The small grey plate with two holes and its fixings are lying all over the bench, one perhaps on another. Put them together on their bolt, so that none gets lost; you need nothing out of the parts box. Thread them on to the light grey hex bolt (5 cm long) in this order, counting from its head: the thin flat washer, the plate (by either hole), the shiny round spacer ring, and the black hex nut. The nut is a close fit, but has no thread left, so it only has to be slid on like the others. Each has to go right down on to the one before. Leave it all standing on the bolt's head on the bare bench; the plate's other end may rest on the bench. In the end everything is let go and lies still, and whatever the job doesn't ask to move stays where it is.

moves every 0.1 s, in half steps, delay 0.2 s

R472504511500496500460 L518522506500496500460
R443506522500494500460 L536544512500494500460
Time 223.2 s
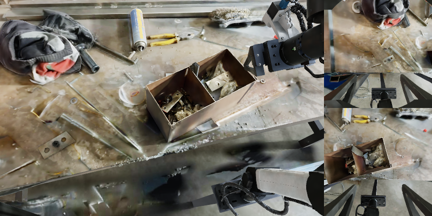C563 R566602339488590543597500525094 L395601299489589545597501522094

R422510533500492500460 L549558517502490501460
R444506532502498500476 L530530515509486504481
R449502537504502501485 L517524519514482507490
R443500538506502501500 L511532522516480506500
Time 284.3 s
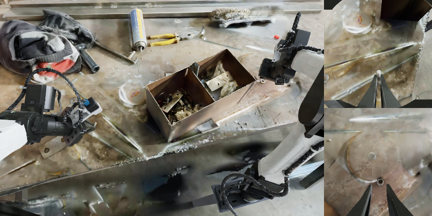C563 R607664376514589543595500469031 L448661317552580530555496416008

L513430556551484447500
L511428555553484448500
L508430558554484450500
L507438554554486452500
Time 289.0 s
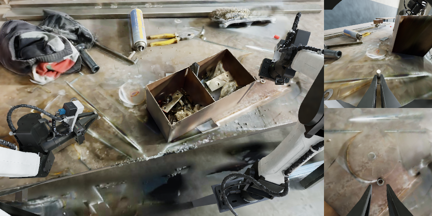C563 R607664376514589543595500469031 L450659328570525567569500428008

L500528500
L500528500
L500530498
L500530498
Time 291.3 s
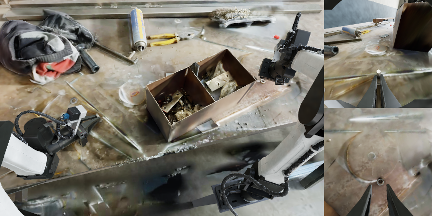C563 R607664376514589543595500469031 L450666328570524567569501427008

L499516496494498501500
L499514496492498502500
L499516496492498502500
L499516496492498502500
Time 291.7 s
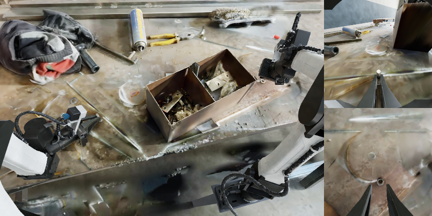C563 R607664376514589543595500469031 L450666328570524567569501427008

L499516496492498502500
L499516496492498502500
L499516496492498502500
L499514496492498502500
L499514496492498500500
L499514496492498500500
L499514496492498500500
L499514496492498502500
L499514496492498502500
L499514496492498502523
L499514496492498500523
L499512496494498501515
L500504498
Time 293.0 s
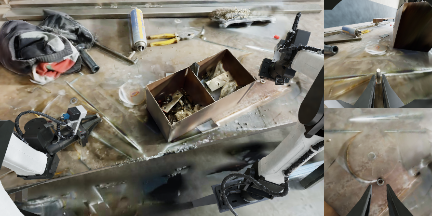C563 R607664376514589543595500469031 L450666328570525567569500428022

hold
hold
L495468495
L487436491500500502500
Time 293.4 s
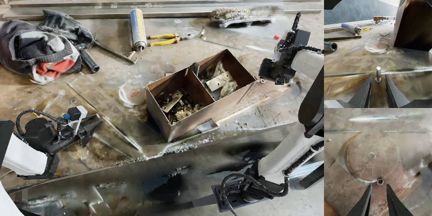C563 R607664376514589543595500469031 L449667328570526567569498428030

L480412494496494507511
L473406498493492512511
L468446505478486520506
L461482518465480525500
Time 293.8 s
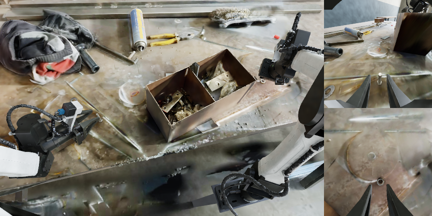C563 R607664376514589543595500469031 L448657328568527568571500429037

L452506524455474527500
L450514522454472530500
L449514520454472530500
L449512520456472531500
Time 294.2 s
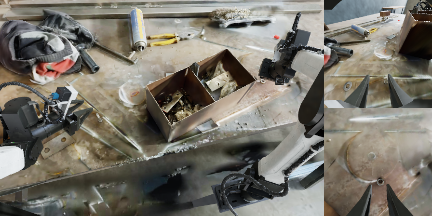C563 R607664376514589543595500469031 L443650333559542570577499436040

L448508523457472529500
L450510522457472529500
L452522522455474525500
L455532517450474524500
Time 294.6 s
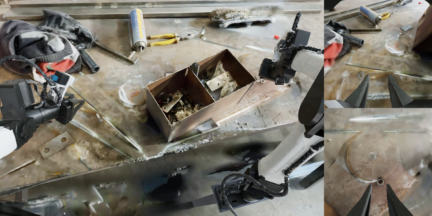C563 R607664376514589543595500469031 L434650339541562567586499448040

L454536515449472520500
L456534513449472520500
L462538511452472515500
L466540506456474515500
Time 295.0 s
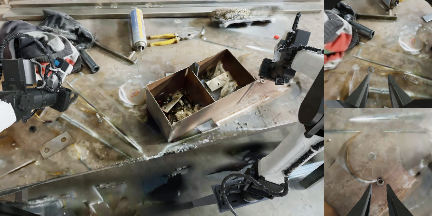C563 R607664376514589543595500469031 L427652345525579556591500459040

L479536497465480510500
L488534493475486506500
L493528496482490504500
L496524501488492503500
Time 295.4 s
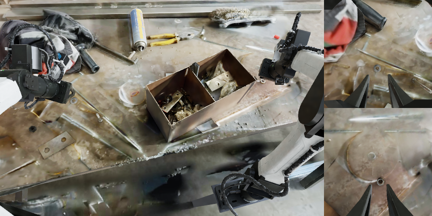C563 R607664376514589543595500469031 L423657348514589543595499469040

L498518507492494502500
L500514508494496501500
L500512510
L503514512
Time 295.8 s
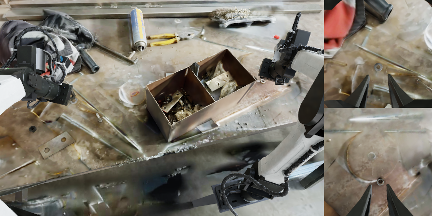C563 R607664376514589543595500469031 L421662347512592538596499472040

L502514510
L503508512
L503502512
L503498512
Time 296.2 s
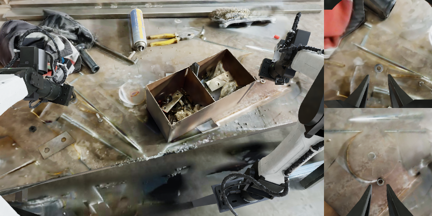C563 R607664376514589543595500469031 L421664347512593536596498472040

L503496514
L503496512
L503496512
L503496512
L503496512
L503496512
L503496512
L502498510
L501500506
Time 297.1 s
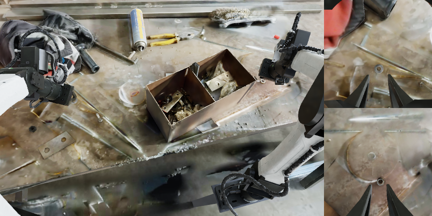C563 R607664376514589543595500469031 L421664348511593536596499473040

L501500504
L501500504
L501500504
L501500506
L501500504
L501498504
L499498504
L499498504
L499498504
L499498504
L499498504
L499498504
L499498504
L501510504
L501522504
L500522500
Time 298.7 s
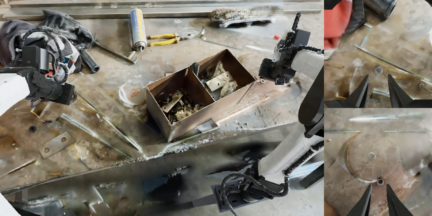C563 R607664375514589543595500469031 L422664348511593536596499473040

L501530494
L502534489
L501538485
L500540484
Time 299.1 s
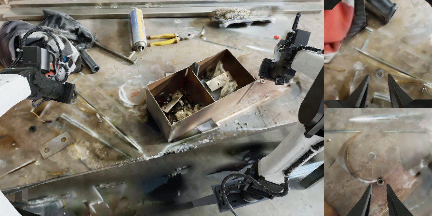C563 R607664375514589543595500469031 L422665350511592539596500473040

L502536483
L500530484
L500530484
L500530484
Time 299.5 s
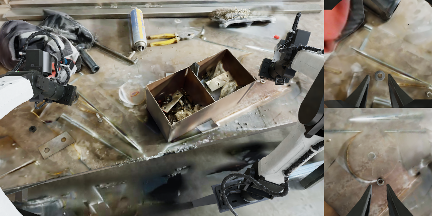C563 R607664375514589543595500469031 L422668350511592538596499473040

L502530483
L502528481
L502524481
L502522481
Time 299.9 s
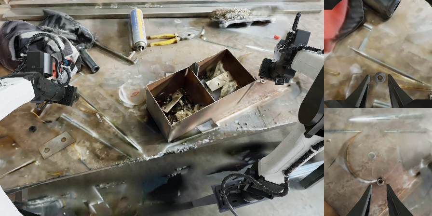C563 R607664375514589543595500469031 L422670351511591539596500473040

L502520481
L502522481
L502522481494500499500
L502522481494500499500
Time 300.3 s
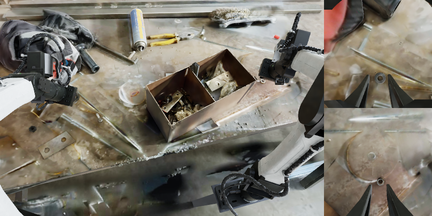C563 R607664375514589543595500469031 L422670351511591539596500473040

L502522481494500499500
L501520479494500499500
L501520479494500499500
L502516483
L501512487
L502510489
L502510489
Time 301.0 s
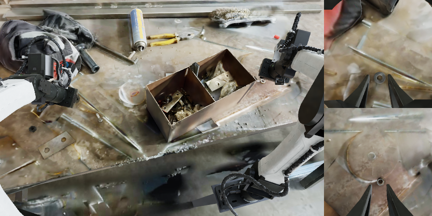C563 R607664375514589543595500469031 L422671350511592538596499473040

L502510489
L502510489
L502510489
L502510489
L500508492
L501504496
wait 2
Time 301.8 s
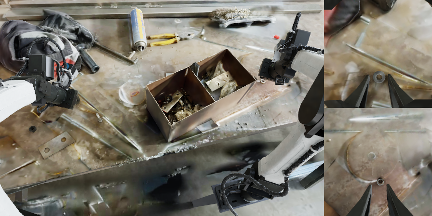C563 R607664375514589543595500469031 L422672349511592537596499473040

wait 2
L501502496
hold
L501502496498500500495
L501502496498500500495
L501502496498500500494
L501502496498500499494
L503502495498500499494
L503502495498500499494
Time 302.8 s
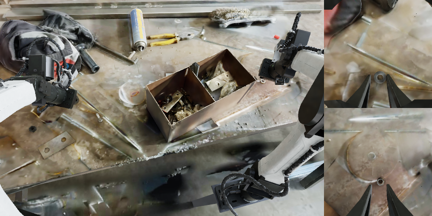C563 R607664375514589543595500469031 L421672349510592538597500474034

L503502495498500499494
L503502495498500499494
L503502495498500499494
L503502495498502499495
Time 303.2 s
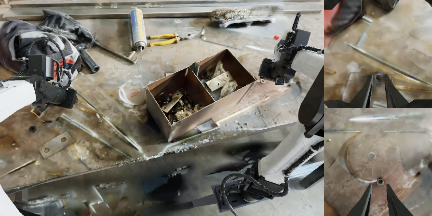C563 R607664375514589543595500469031 L421672349510592538597500474026

L503502495498502499495
L508470490498502499507
L511436487
L525404474
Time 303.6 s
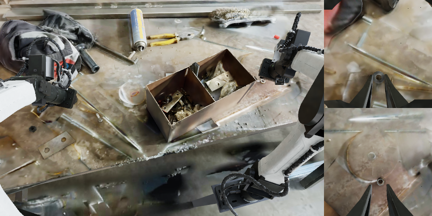C563 R607664375514589543595500469031 L421672349510592538597500474026

L538370462
L552350451
L560346442508498500500
L558374433506496501500
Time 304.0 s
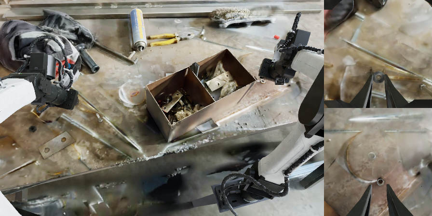C563 R607664375514589543595500469031 L426666344511594533596498473026

L553408428502494501500
L542436426498492500500
L534462428494492501500
L528474438497492503500
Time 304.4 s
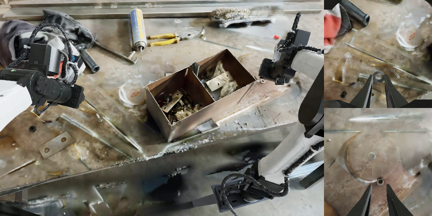C563 R607664375514589543595500469031 L437649337513591538596499471026

L522476447499492502500
L514476462500494502500
L505480476502494501500
L501486485505494503500
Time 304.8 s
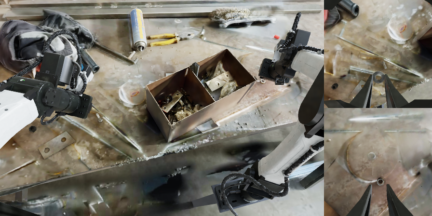C563 R607664375514589543595500469031 L444649329512593535596498472026

L500490490505496503500
L503486495509496502500
L501480504510498500500
L498480511512498499500
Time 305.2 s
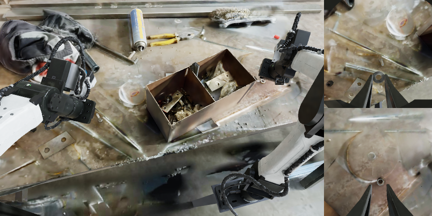C563 R607664375514589543595500469031 L445652325511594532596498474026

L498480517512498499500
L500482518512498499500
L498480517512498499500
L497482513511498502500
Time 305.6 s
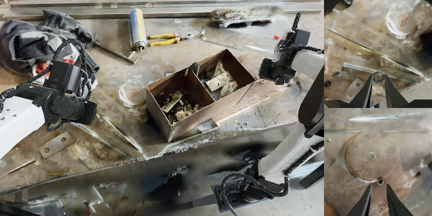C563 R607664375514589543595500469031 L446653325511594532597498474026

L496482511509498502500
L496480509509498502500
L498480509508500500500
L498480509508500500500
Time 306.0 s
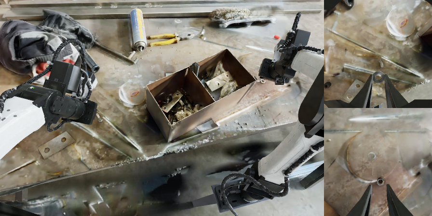C563 R607664375514589543595500469031 L446653326511594534597498474026

L498480509508500500500
L498480511508500500500
L498480509508500500500
L498480509508500500500
L498480509508500500500
L498480509508500500500
L498480509508500500500
L498482509508500500500
L498482507506500501500
L498482507506500501500
L497484505
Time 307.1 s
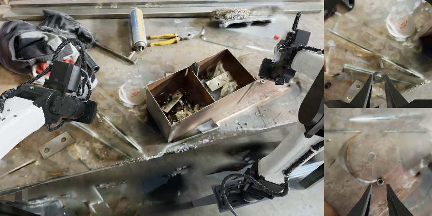C563 R607664375514589543595500469031 L446653326511593534597498474026

L497484505
L497484505
L497484505
L497484505
L499484504
L499486504
L499490502
L499494502
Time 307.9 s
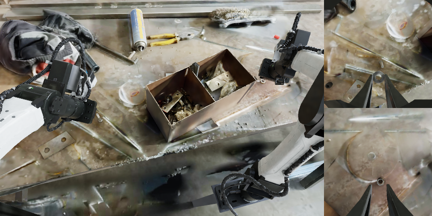C563 R607664375514589543595500469031 L446651327510593536597499475026

L500494502
L506504507
L510512508502502500500
L510512508
L512520507
L512526505496504501500
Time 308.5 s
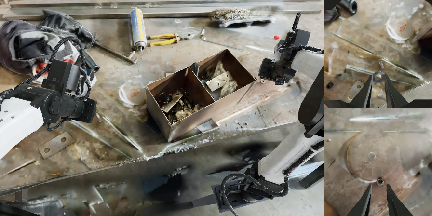C563 R607664375514589543595500469031 L446651327511592538597499475026

L513532503496504501500
L511534502494504501500
L510540500492502502500
L508544500492502502500
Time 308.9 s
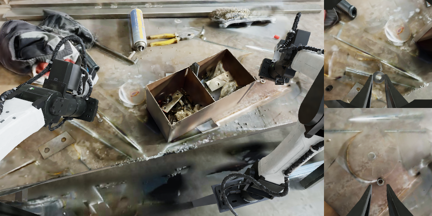C563 R607664375514589543595500469031 L447650329512591540596499474026

L508544498492502502500
L505542497492502502500
L504538499492502502500
L504534499492502502500
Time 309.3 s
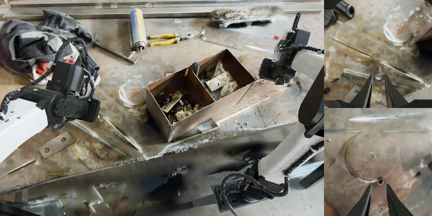C563 R607664375514589543595500469031 L448652329512591540596499473026

L503532497492502502500
L503532495492502502500
L503532495492502502500
L503530495492502502500
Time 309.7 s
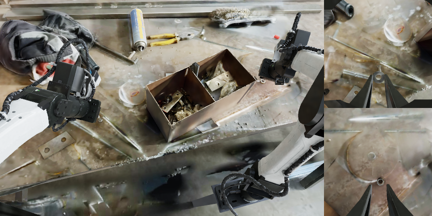C563 R607664375514589543595500469031 L448653329512591540596499473026

L503530495492502502500
L503530495492502502500
L503530495492502502500
L503530495492502502500
L503530495492502502500
L503526495492502502500
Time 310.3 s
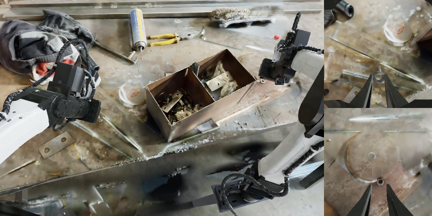C563 R607664375514589543595500469031 L448653329512591540596499473026

L501516496
L502506500
hold
hold
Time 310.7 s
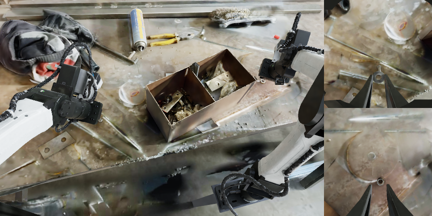C563 R607664375514589543595500469031 L449657329511592537596499473026

L504506499
L504510499
L506516499
L503520497
L502520500
L502520501
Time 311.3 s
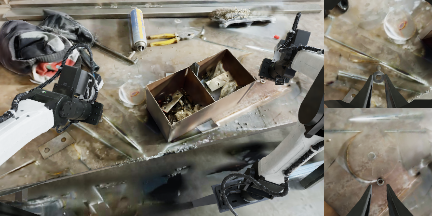C563 R607664375514589543595500469031 L449658329511592537596499472026

L503514503
L502514501
L500516502
L500514502
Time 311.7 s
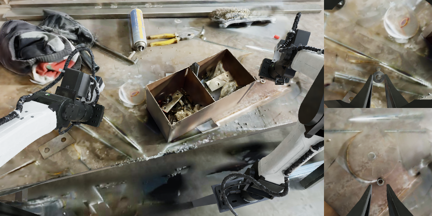C563 R607664375514589543595500469031 L449661328511592537596499472026

L500518500
L500518500
L500516500
L500518502
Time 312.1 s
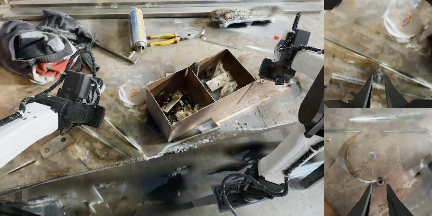C563 R607664375514589543595500469031 L449663328511592537596499472026

L500518502
L500516502
L500518502
L500516502
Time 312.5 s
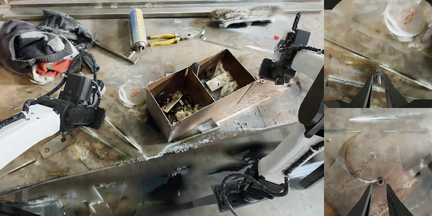C563 R607664375514589543595500469031 L449666328511592537596499472026

L500516502
L500518500
L500518502
L500514502
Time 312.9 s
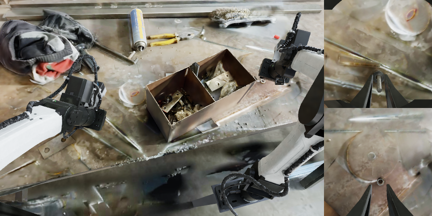C563 R607664375514589543595500469031 L449668328511592537596499472026

L500512502
L500510502
L500508500
L500506500
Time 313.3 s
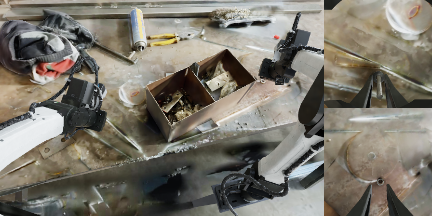C563 R607664375514589543595500469031 L449670328511592537596499472026

hold
hold
hold
L500502500498498500515
L500502500498498500515
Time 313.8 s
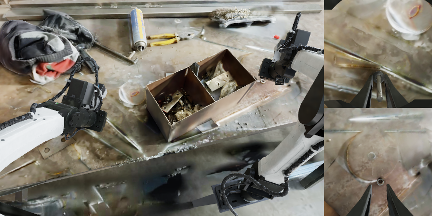C563 R607664375514589543595500469031 L449671328512592537596499472026

L500500500500500500510
hold
hold
hold
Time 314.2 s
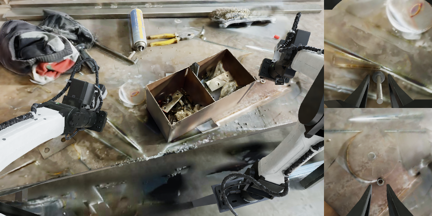C563 R607664375514589543595500469031 L449671328511592537596499472040

L499464496
L499430494
L493396487500502500500
L488362484502506500500
L468368471504516499528
L449396450500528500528
L428444433494536501514
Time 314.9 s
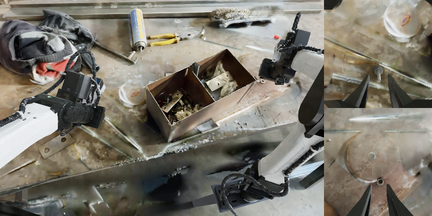C563 R607664375514589543595500469031 L449660328512592538595500470047

L423472426492544500500
L446490431489542498500
L454500427491546498500
L454500429495550495500
